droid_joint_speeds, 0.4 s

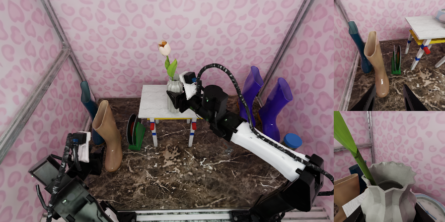R joints 42 89 84 2 1 -1, 384 26 416, 76 65 -6, 65 -76 0, 60. L joints 52 33 62 -70 52 34, 179 313 331, 90 -12 -41, -13 -99 0, 43. Camera -119 55 892, 64 1 -77, -1 -100 -2

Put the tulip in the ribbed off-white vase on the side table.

[0.00, 0.00, -0.01, 0.01, 0.00, 0.00, 0.48, 0.00, 0.00, 0.00, 0.00, 0.00, 0.00, 0.53]
